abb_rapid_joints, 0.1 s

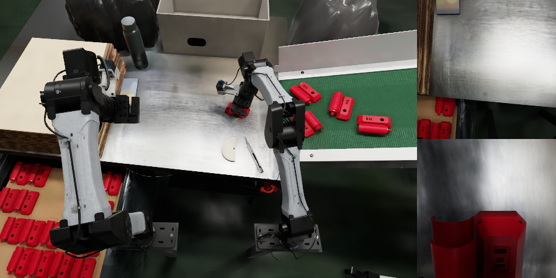R joints 13 147 132 -68 -8 -57, 505 -94 35, 9 16 -98, 94 -34 2, 95. L joints 12 77 97 -84 6 10, 275 271 318, 46 -1 -89, 0 -100 1, 95. Camera -106 30 889, 47 0 -88, 1 -100 1
T_ROB_R: MoveAbsJ [12.5,146.6,131.8,-68.4,-7.8,-57.3], vmax, fine, tool0;
T_ROB_R: g_MoveTo 94.6;
T_ROB_L: MoveAbsJ [12.0,76.5,97.1,-83.7,6.1,10.2], vmax, fine, tool0;
T_ROB_L: g_MoveTo 94.6;

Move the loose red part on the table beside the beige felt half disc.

T_ROB_R: MoveAbsJ [12.8,149.6,132.5,-68.5,-7.9,-56.5], vmax, fine, tool0;
